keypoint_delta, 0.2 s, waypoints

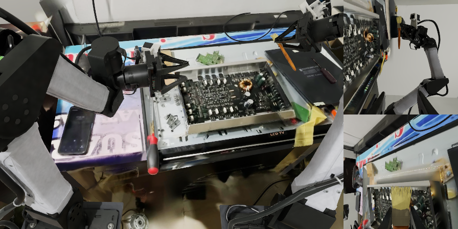R 318 401 541, -60 66 45, 76 65 6, 23. L 25 386 403, 98 3 19, 2 -100 2, 42. Camera 554, 0 82 58, 100 1 0

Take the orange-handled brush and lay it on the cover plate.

R545511524564559491536517493 L497491501497495513498504513
